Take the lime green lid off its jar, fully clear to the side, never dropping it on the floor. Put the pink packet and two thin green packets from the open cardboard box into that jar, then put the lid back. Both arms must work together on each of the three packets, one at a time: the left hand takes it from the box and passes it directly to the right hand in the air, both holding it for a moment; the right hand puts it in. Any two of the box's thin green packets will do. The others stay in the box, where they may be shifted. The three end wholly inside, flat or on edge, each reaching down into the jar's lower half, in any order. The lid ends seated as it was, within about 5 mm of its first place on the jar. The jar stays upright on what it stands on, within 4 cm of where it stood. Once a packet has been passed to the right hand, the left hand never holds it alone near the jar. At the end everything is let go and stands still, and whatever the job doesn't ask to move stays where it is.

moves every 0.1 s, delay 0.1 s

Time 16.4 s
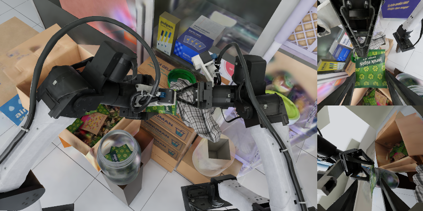C560 R518620326402520509521584549046 L509624325569567529494544411062

R501511502495503498488
R501509502496502498488
R500505501498501499488
R500503500499501499488
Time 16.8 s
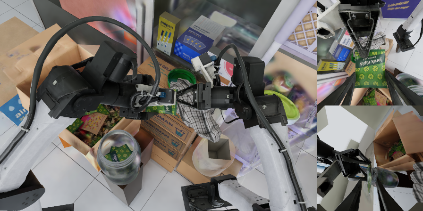C560 R518622326403521510524586546028 L509624325569567529494544411062

R500502500499500500488
R500500500500500500489
R499500499500500500491
R499500500500500500493
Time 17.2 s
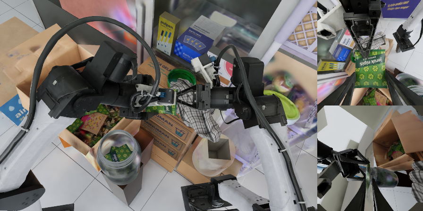C560 R518623326403522510524586545011 L509624325569567529494544411062

R500500500500500500494
R500500500501500500495
R499500500501500500495
R499500500501500500495
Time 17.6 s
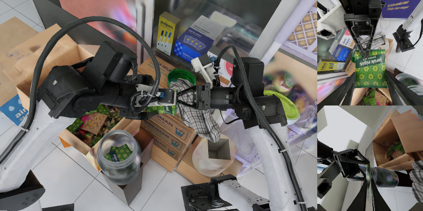C560 R518623326403522510524586544008 L509624325569567529494544410062

R500500500500500500504
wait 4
L499499500
R502499500
R509498500 L492497499500499500522
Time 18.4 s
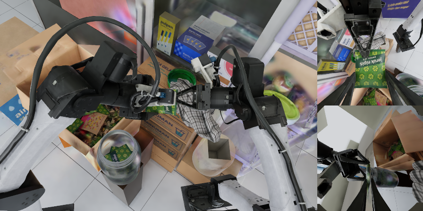C560 R518623326403522511524586544007 L509624325569567529494544411062

R516497499 L486495498499499500522
R526492503502505499500 L476496503498494500520
R534483506506510499500 L467499507495489501508
R540482510505518499500 L464511516490480501500
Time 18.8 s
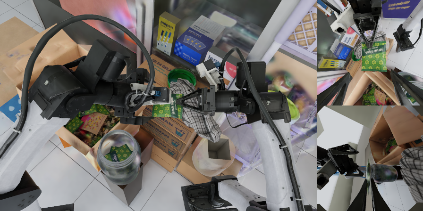C560 R525626326405527513530590531007 L505623325568567530497544410088

R542484515503524498500 L463522525487472501500
R544488518497530499500 L463532534484464500500
R546490517493535500500 L463537538483459499500
R549494516488538503500 L461540539482456498500
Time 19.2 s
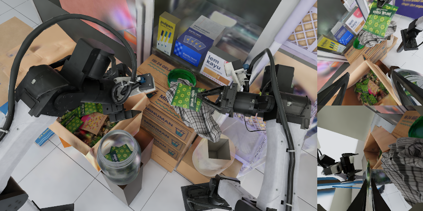C560 R539625331413530539540590518007 L494628332559571540522533408090

R551500517485540505500 L459540538483454498500
R552511517481541507500 L457541537484453497500
R554522517478542508500 L457542535486453496500
R554533514476542508500 L456546531487452496500
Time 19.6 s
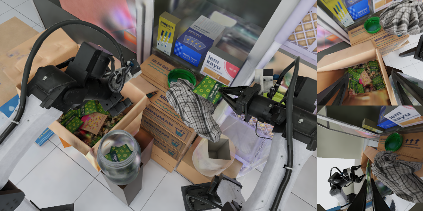C560 R555625336435535568540591491007 L483641343540578549561517422090

R555541511475542508500 L455549526488452497500
R552551505474542507500 L455554521490451497500
R550557501473542506500 L455557517492451498500
R544564495472541505500 L455562514492450499500
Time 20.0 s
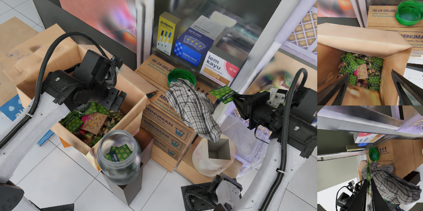C560 R570639339462551578524586455007 L472658351519583552590507456090

R541568492472540504500 L455563513494450500500
R535573489471538504500 L457568516495450500500
R531574487471536503500 L458578517493451501500
R527575487471535503500 L462577515493456502500
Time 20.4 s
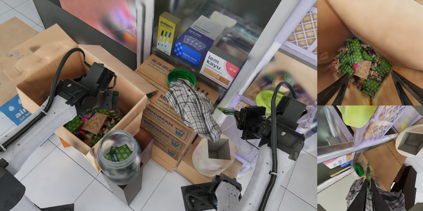C560 R579662337486572568500569427007 L461675355497586551600503502090

R526575487472534502500 L466569514495461503500
R524576488472534501500 L474550510497471503500
R522576488472533500500 L480538507498478503500
R519568488475531499500 L485525504499486504500
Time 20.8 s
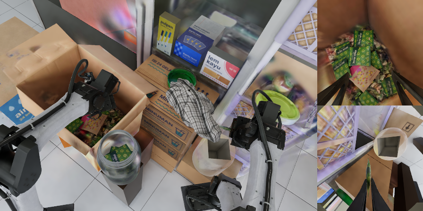C560 R583688333498589545476543413007 L453693360480588542593503536090

R517559488478528498500 L488518502499492504500
R514542490485523497500 L490515501498495504500
R512528492490518497500 L490515500497497505500
R510513496495512497500 L490515499497497505500
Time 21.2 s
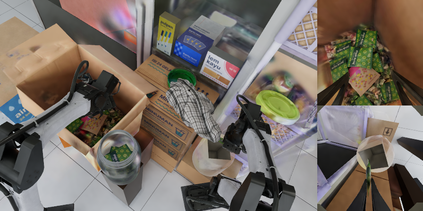C560 R586707330504597522456522413007 L452695360478588542590502543090

R508506498497508498500 L490515500497498505500
R506502499499506498500 L492513499497498504500
R506501500499504498500 L494509499498499503500
R505501500499504498500 L498504499
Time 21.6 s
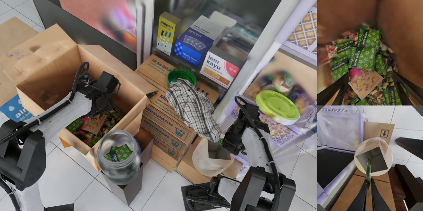C560 R587709329506598519451519415007 L450698361474588540589506545090

R505501500499503498500
R504501500500503498500
R503500501
hold
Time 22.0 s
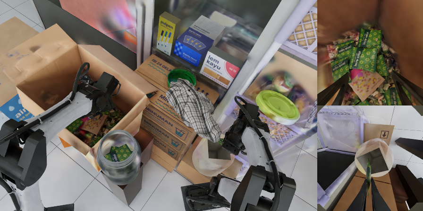C560 R588710329508598518449520416007 L450698361473588540589507545090

hold
hold
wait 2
R500501501500499500506
R500501502
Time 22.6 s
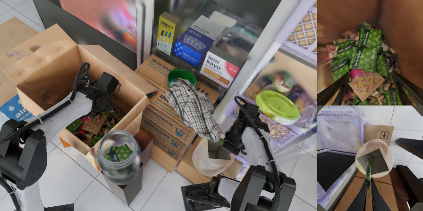C560 R589710329509598518449520417007 L450698361473588540589507545090

R500504503
R500506505
R500513504
R500518503
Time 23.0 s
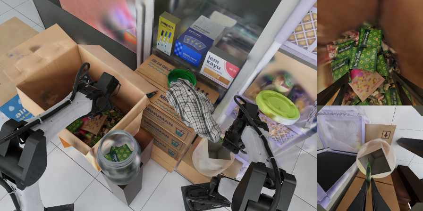C560 R589711331509598519449521417008 L450698360473588540589507545090

R500525501 L500500500
R500529500 L499501500499501499500
R500534499 L494503499498503496500
R500537498 L489505498497506493500
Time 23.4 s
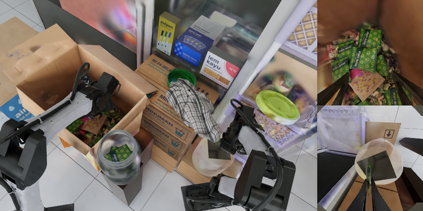C560 R590719333509598520449522417008 L450699360473588539589507545090

R501539498 L482507499496509490500
R501539497497500501500 L481502500496511487500
R501537497497500501500 L486497502499512487500
R501535497 L493496505501512488500
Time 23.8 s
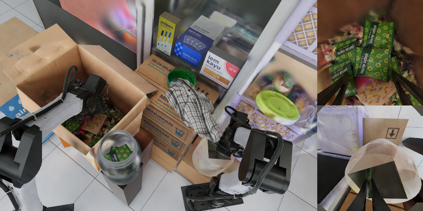C560 R590733334509598520449522417008 L442706360481593533591504542090

R500529497 L500498505501510491500
R500524498 L504500505501508493500
R500516498 L505500505502506495500
R500511497 L505501504502504496500
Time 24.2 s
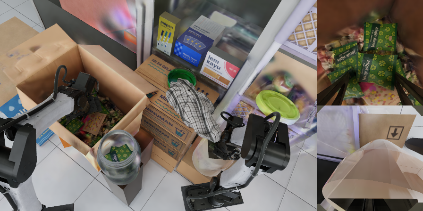C560 R590742335509598519449521416008 L439708361489593534593498536090

R500505498 L504501502501503496500
R501503498 L504500500500503496500
R501501498499500500514 L504500500500503496495
R501501499500499500511 L504500500500502497495
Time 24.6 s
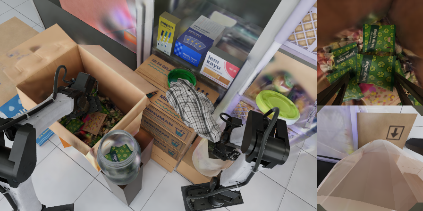C560 R590744334509598518449520416008 L439708362489593535593497535090

R501501499500499500505 L504500500500502497492
R500500498 L505500499500502497492
R500495497 L505500499500502497492
R500490498 L503501497499501498492
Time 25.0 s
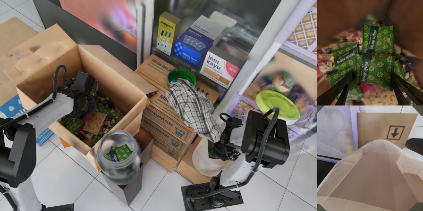C560 R590744334509598518449520416018 L440708362491593535594496534078

R500475498 L500499499500500499492
R501461502 L498495502501500501492
R502446507505499499500 L498495502501500501492
R502436513507498498500 L498495502501500501492
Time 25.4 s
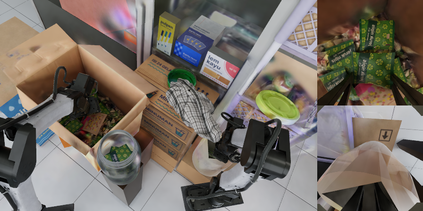C560 R588738329507599512449514415018 L441709361494594534594494533072

R501428518512493498500 L498491502501499501495
R498425520516488498500 L498488501501499501506
R491423518520479499506 L502475500503502501500
R486420517522472499506 L506463500504505500500
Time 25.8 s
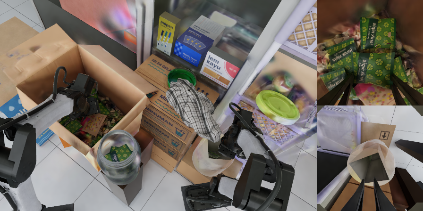C560 R587717329507598519455520413020 L441709360493595532594495533072

R481418515525466499508 L517445500508514501500
R477416513527462498505 L527430502511522500500
R473415512528460497507 L538421500514532501500
R470414511529459496505 L546418497515539502500
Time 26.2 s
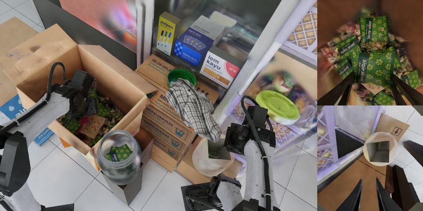C560 R582694330500592540481539410029 L443698356496595532598497521072

R468415512529458496508 L549420493515543503500
R466415511530457495506 L550422491516546503500
R462415510531456495507 L551423489517547503500
R459417509532455496505 L552424487517547503500
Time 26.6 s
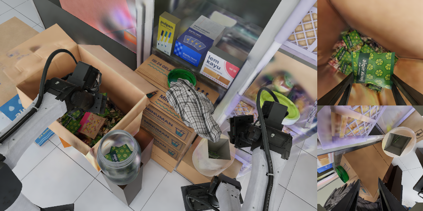C560 R575670332485579559516561422039 L457677352510591540598499479072

R455421506532455497507 L554426485518547503500
R452426503531455498505 L555429483520547503500
R447432497531455500505 L557433479521547503500
R444435493531454502500 L559435476521547503500
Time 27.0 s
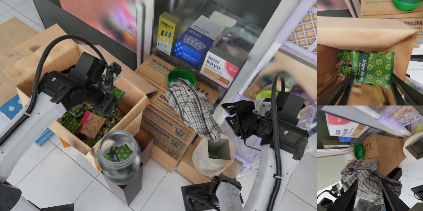C560 R564649334461563567544577453047 L473658347527586544578508437072

R441441487530453504500 L560439474522546502500
R440445483529453505500 L562446474522545502500
R441449478528454507500 L562458473522544504500
R443451475527455509500 L562462472522543504500
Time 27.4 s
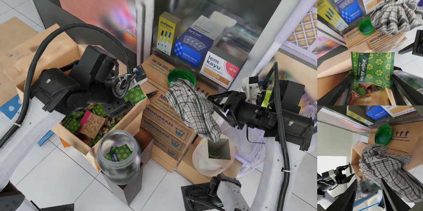C560 R548635332431547555554584494049 L490638338547576544542525413072

R451456475525459510500 L555466473521539503500
R457460475523463510500 L549468475520536501500
R468466479519472509500 L537476480516527500500
R477470481516479508500 L528483485512520500500
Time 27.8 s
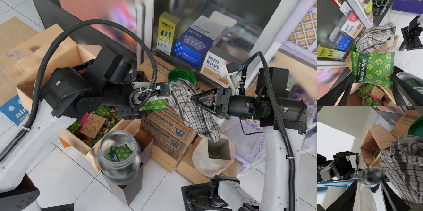C560 R534627328411534531543585529049 L506628330561570537506543410072

R487475486512487507500 L518490490507513500500
R492478488510491505500 L513493495504508499500
R494481489507494505500 L510496497503505499500
R495483490506495504500 L509497497502503499500
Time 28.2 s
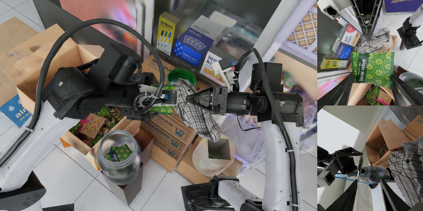C560 R530625327407530523537584539049 L509626327565568534495549413072

R495484490506496504500 L508497497
R495484490506496504500 L508497497
R496486491505497503500 L507497499
R498489493503498502500 L505497500
